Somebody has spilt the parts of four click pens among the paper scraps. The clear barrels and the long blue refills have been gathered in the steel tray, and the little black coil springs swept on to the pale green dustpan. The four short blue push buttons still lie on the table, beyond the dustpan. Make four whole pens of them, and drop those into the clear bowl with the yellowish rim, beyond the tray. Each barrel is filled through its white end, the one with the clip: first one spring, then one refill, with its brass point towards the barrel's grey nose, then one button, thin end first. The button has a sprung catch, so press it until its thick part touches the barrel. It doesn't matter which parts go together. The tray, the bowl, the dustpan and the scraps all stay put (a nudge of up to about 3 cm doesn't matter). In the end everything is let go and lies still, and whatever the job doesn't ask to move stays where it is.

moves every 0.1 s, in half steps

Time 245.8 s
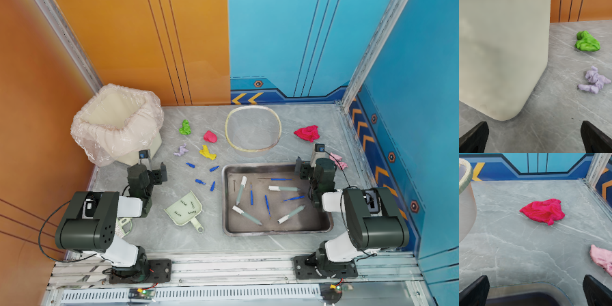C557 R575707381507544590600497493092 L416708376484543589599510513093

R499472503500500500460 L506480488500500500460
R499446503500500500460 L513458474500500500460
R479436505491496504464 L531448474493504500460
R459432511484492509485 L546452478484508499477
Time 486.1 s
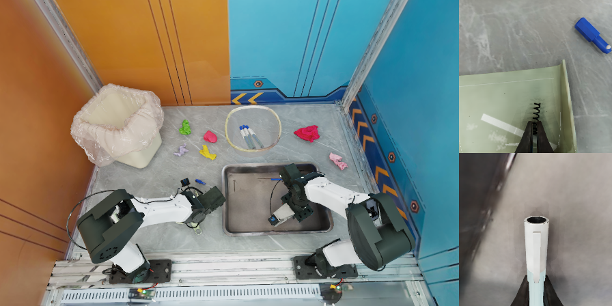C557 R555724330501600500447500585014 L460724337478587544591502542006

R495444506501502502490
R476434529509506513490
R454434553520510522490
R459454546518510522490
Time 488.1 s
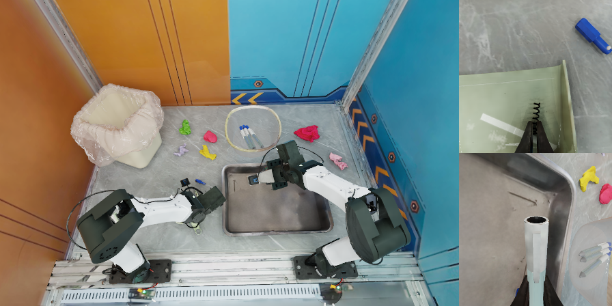C557 R525705362448578535479449583014 L460724337478587544591502542006

R422398578531498556490
R433404568528498548490
R430396568529494553490 L508472502498500497496
R427386567531492559490 L515446504495502496496
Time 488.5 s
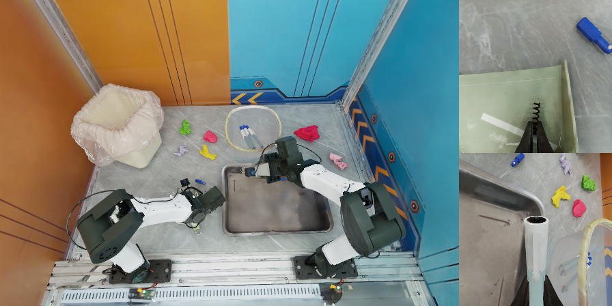C557 R518700368436566539489441580014 L460724336477587543591503542006

R423384565531488563490 L541432513485502486496
R423382558531484563490 L567422524479502476496
R437388546530484554490 L565442521480504478496
R441388538530482554490 L563450510472508478496
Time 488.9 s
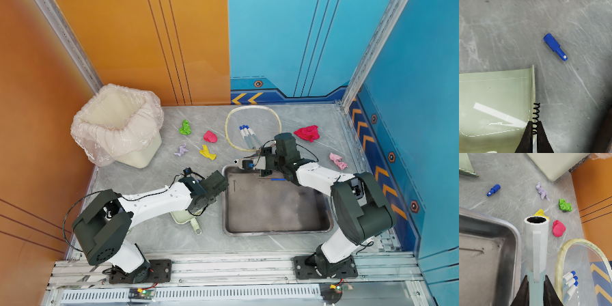C557 R510695374422548540499436577014 L468713341487592537590495544006

R444390531529478556490 L563460503466510479496
R451400524526480548490 L554466504470510482496
R454410515526474548490 L562454509473510475496
R457412505526470548490 L563448503472512473496
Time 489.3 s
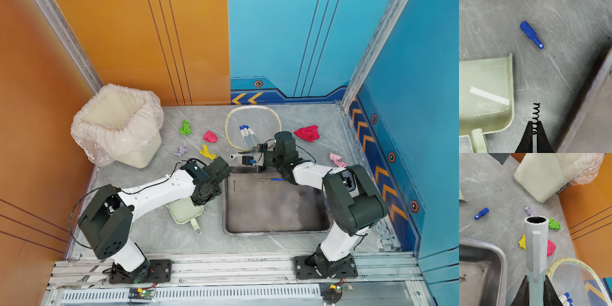C557 R504691376412532535505434575014 L475707342497597524590492543006

R463420503525474543490 L558450506474510477496
R469434490521470541490 L561442507476512473496
R472440478521464541490 L558440504472512470496
R479450473518466536490 L551444504477512474496
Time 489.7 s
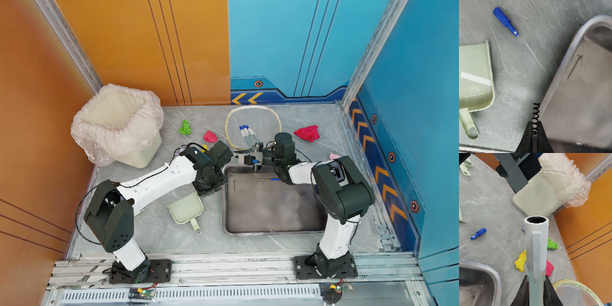C557 R500690376405517524507433574014 L483699344511599513589485543006

R487470460515466533490 L554436504478512471496
R492480450513464530490 L553430500476512468496
R496484452513466525490 L549434500480512470496
R498476465514476520490 L547428502480512468496
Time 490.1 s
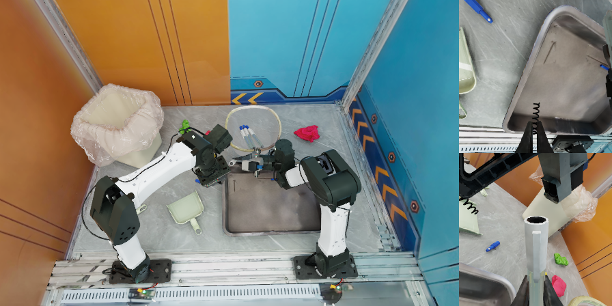C557 R498694370401506510503435576014 L490688346526597502587476543006

R500462478516484516490 L547424497479514466496
R499456488517490510490 L543428499481512469496
R500466493513494508490 L540426499483512468496
R501470497512496506490 L534432493484512470496
